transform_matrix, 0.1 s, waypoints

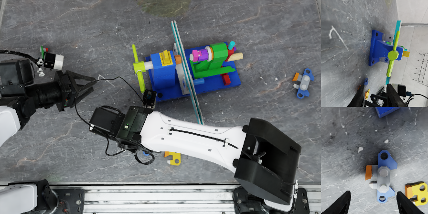R 177 44 58, 24 -3 -97, -22 -98 -2, 69. L 300 188 117, 41 -78 -47, 22 -42 88, 33. Camera 3 6 815, 32 -1 -95, -1 -100 1
right matrix: 0.947 -0.218 0.238 0.177 -0.217 -0.976 -0.029 0.044 0.239 -0.024 -0.971 0.058; gripper: 0.069
left matrix: 0.885 0.218 0.412 0.300 0.466 -0.418 -0.780 0.188 0.002 0.882 -0.471 0.117; gripper: 0.033

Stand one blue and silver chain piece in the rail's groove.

right matrix: 0.943 -0.214 0.254 0.178 -0.208 -0.977 -0.050 0.040 0.259 -0.005 -0.966 0.057
left matrix: 0.886 0.218 0.409 0.300 0.463 -0.418 -0.781 0.188 0.001 0.882 -0.472 0.116; gripper: 0.034
